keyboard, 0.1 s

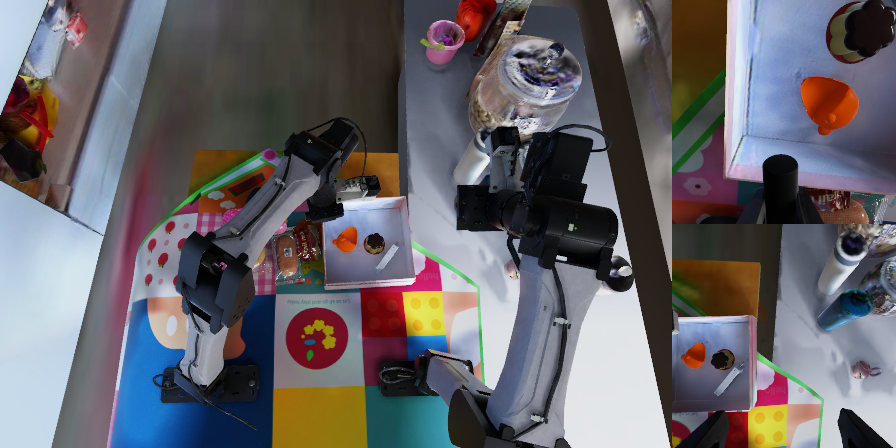R 245 586 244, -1 87 49, 100 0 3, 71. L -8 787 304, 12 99 -2, 20 -4 -98, 18. Camera 889, 1 94 33, 100 -1 0

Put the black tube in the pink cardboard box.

L> d9 s11 e2 x18
